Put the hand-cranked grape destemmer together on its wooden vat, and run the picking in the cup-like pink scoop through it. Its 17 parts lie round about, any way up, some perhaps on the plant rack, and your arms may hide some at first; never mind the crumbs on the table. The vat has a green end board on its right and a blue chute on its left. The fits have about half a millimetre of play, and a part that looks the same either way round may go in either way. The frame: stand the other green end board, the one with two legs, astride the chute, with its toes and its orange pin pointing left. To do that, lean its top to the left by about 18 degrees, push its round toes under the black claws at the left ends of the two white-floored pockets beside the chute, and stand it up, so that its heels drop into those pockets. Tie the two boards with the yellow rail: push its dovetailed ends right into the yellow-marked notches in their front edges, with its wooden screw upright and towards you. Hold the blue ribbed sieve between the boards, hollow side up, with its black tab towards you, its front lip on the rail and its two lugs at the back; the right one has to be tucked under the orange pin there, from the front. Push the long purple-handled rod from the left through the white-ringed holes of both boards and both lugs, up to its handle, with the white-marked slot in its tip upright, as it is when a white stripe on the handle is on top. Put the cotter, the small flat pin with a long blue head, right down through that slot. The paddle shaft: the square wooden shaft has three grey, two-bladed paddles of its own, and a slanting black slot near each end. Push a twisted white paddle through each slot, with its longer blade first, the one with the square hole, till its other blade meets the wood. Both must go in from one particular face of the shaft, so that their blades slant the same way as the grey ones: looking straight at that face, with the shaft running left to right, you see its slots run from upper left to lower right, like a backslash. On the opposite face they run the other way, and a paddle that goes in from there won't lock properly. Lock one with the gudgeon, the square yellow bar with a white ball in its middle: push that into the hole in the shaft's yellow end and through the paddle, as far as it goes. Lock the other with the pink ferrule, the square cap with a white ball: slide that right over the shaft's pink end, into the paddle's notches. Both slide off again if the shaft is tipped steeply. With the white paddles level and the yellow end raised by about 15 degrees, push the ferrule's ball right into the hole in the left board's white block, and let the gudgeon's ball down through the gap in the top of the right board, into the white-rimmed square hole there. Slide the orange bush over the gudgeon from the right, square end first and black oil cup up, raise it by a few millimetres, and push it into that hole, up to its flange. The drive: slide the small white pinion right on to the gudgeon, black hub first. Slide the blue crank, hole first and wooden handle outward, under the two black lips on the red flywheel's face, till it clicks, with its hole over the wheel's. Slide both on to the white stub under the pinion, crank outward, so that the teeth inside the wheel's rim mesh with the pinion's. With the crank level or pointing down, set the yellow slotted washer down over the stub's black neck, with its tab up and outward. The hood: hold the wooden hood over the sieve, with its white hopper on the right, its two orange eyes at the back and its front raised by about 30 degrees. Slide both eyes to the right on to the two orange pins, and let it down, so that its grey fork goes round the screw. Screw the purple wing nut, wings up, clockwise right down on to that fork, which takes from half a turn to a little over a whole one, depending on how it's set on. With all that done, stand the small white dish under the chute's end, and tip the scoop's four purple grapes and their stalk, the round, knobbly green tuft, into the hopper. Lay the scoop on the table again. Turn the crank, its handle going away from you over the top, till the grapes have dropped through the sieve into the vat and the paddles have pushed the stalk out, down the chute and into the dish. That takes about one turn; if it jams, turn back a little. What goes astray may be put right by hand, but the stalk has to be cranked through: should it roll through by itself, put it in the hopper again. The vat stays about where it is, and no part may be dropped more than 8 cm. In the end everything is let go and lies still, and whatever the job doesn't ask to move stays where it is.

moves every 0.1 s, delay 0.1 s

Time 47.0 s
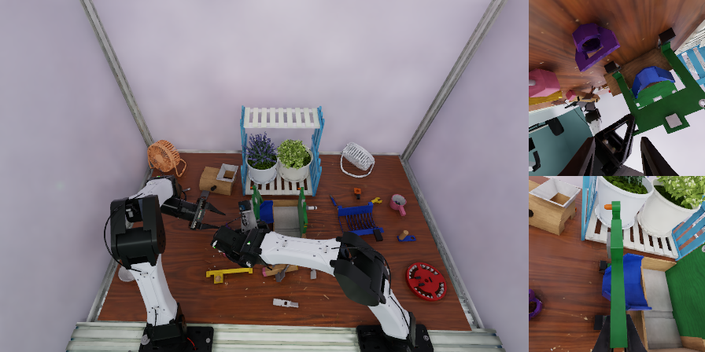C550 R495689361512552584595470505010 L464695363588548494528460587042

R499508498
R500509497
R500509497
R501509497
R501509497
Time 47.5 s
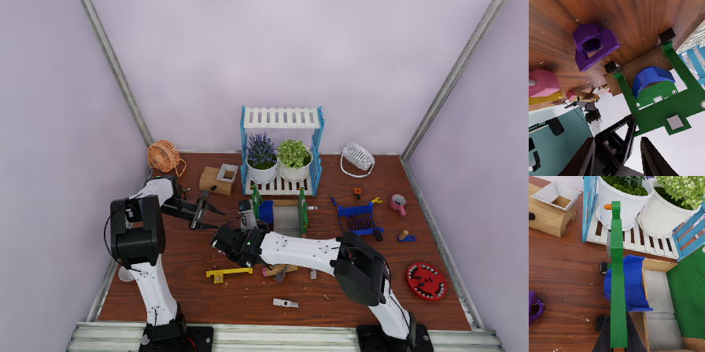C550 R494689362511552585596471505010 L464695363588548494528460587042

R501509497
R501509497
R501509497
R501509498
R501507499
R501506500
R501506500
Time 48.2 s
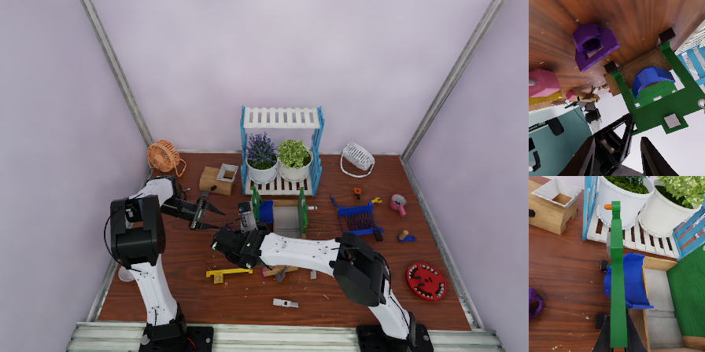C550 R494690361511552585595470505010 L464695363588548494528460587042

R500505500
R500504500
R500504500
R500503500
hold
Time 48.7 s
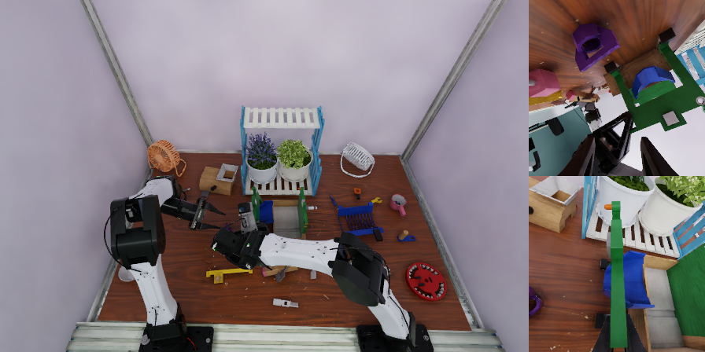C550 R494691361512552585595469506010 L464695363588548494528460587042

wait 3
R501500502
R502500504
R502500505
R502500506
R501500505
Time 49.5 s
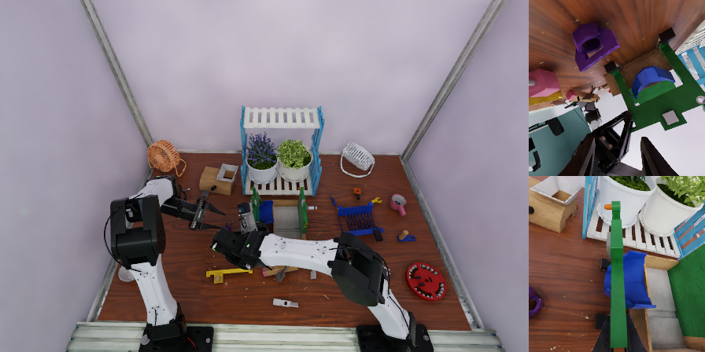C550 R494691361511552585595469506010 L464695363588548494528460587042

R501500505
R501501502500500501491
R500502500
R500503500501500500491
R500502499
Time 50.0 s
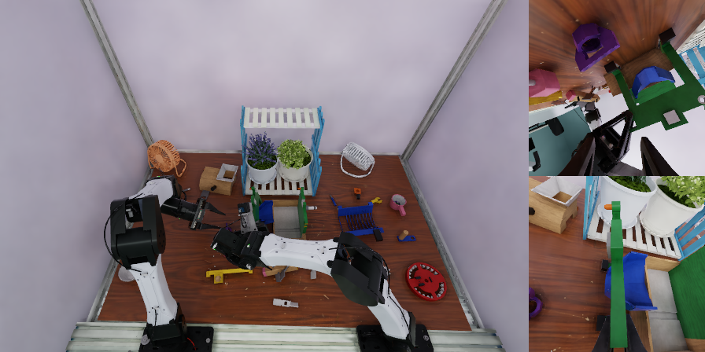C550 R494691362511551585595470506010 L464695363588548494528460587042

R501503500502500500491
R501503500
R502503500
R501503500501500500491
R501503500
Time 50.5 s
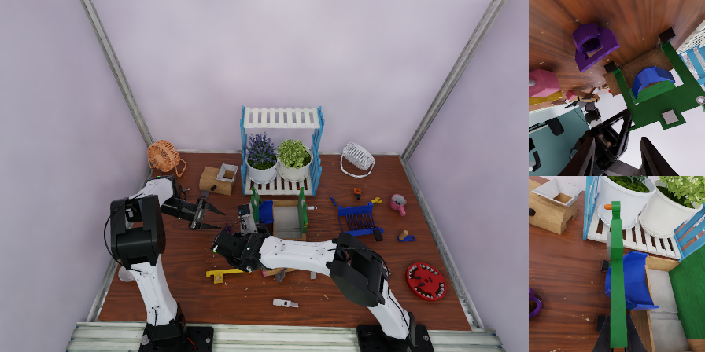C550 R494692361511549586595470505010 L464695363588548494528460587042

R501503500501500500491
R501503500502500500491
R501503500
R501503500
R501503500501500500491
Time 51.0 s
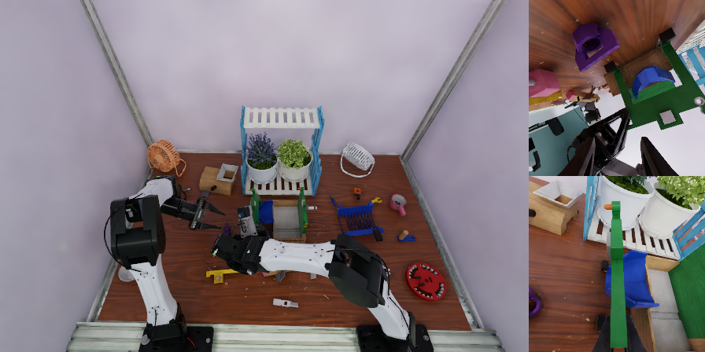C550 R494693360511547588595469504010 L464695363588548494528460587042

R501503500
R502504500
R501504501
R501504501
R501503501
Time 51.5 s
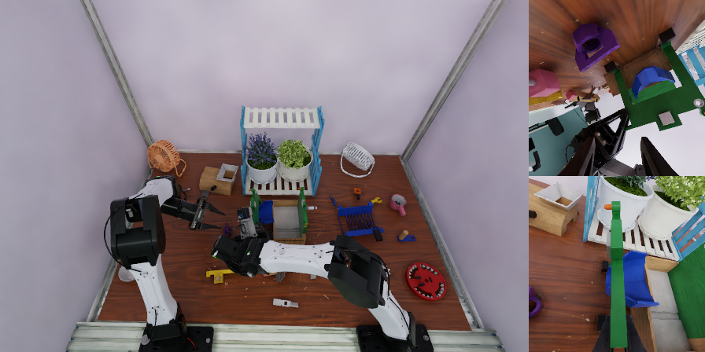C550 R494693360511545589595469504010 L464695363588548494528460587042

R501504501
R501504500
R501503500
R501503500
R501503500
R501503501
R501503501499501500491
R500503500
R499503499500500500491
R499503499
R499503499
R499503499
R499503499
R499503499
R499503499
R499503499
R500503499
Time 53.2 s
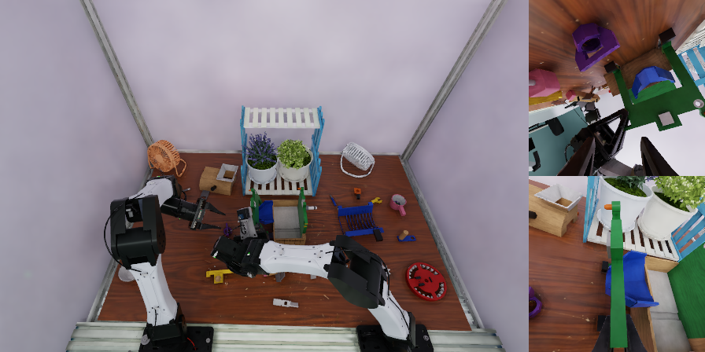C550 R494693360511544589595469504010 L464695363588548494528460587042

R500503500
R500503500
R499503499
R501502501499501500491
R503501503
R504500503497501500491
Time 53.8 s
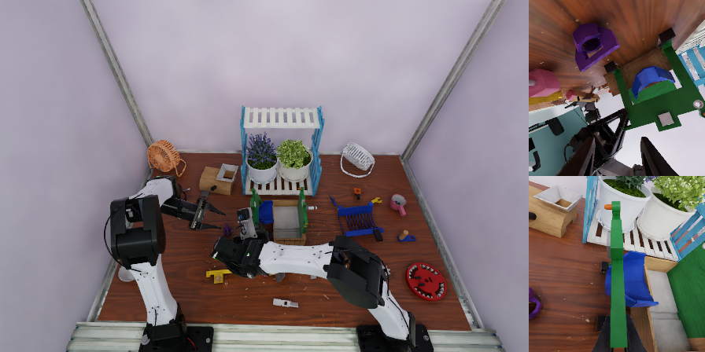C550 R494693360512543589595469503010 L464695363588548494528460587042

R505498504496501500491
R506497505495501500491
R506496505495501500491
R506495505494500500491
R506494505494500499491
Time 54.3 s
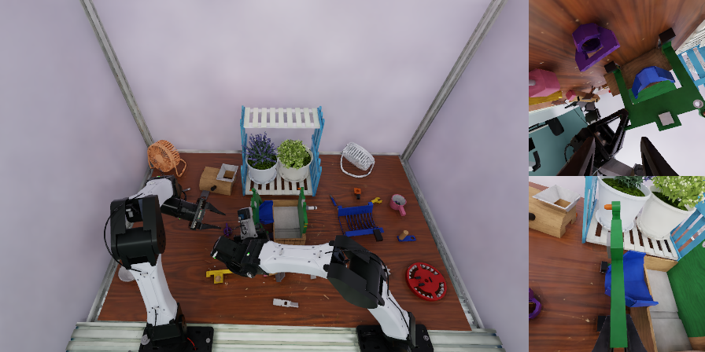C550 R494693360512544589595470502010 L464695363588548494528460587042

R505492506494500499491
R505491506493500499491
R505490505494500499491
R505489504495500499491
R504488504496500499491
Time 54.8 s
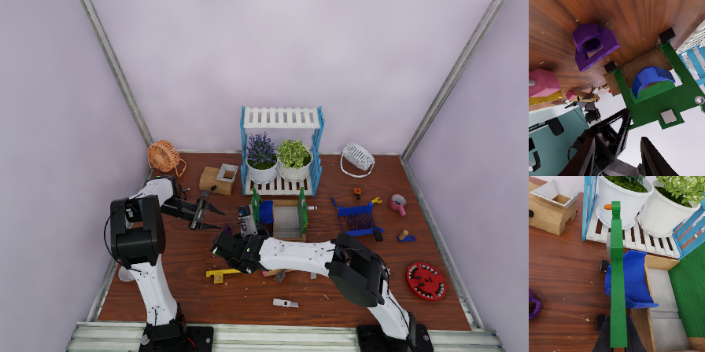C550 R494692361512548587595470504010 L464695363588548494528460587042

R504488504496500499491
R504488503496500499491
R504489503496500499491
R504489502497500498491
R504490502
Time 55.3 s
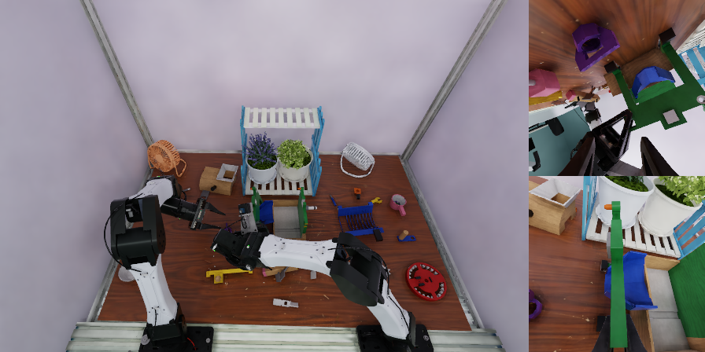C550 R494692361512550586596471504010 L464695363588548494528460587042

R504490502
R503491501
R502492501
R500493500
R499493500
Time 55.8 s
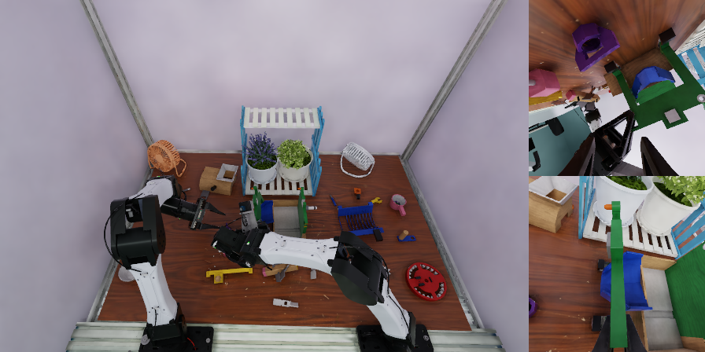C550 R495691362513552584595469504010 L464695363588548494528460587042

R499493500
R499494500
R499494501
R499494501
R499494500
R499494500
R499494500
R499495500
R499495501
R499495501
